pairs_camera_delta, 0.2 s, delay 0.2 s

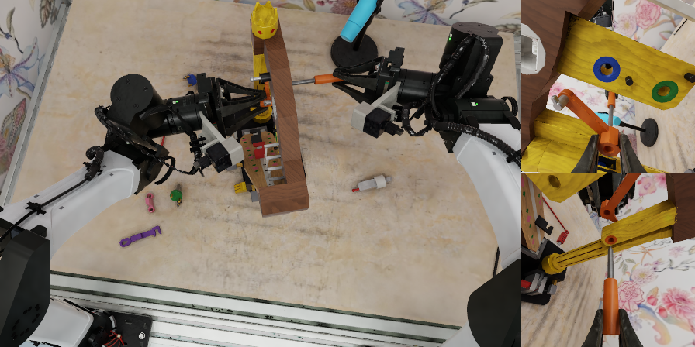R 131 -157 588, -93 -23 28, -6 -66 -75, 14. L -2 -115 569, 98 -18 2, 9 56 82, 19. Camera 764, -1 -25 -97

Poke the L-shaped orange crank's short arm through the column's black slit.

R: rotation rx=+0.0 ry=+0.0 rz=+0.0 grip=-14 | L: position x=-2 y=-3 z=+9 rotation rx=-2.7 ry=+0.5 rz=-2.3 grip=-19
